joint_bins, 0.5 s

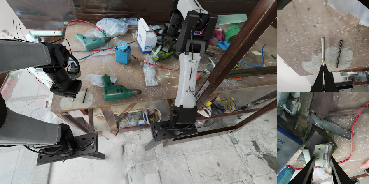R joints -12 143 139 -88 0 26, 463 -317 76, -2 0 -100, -61 -79 1, 39. L joints -2 84 45 -52 0 11, 216 212 26, -1 1 -100, -23 -97 -1, 4. Camera -95 15 525, 50 -18 -85, -19 -98 9

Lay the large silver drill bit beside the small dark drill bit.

128 129 129 127 128 128 0 128 128 128 128 128 128 0
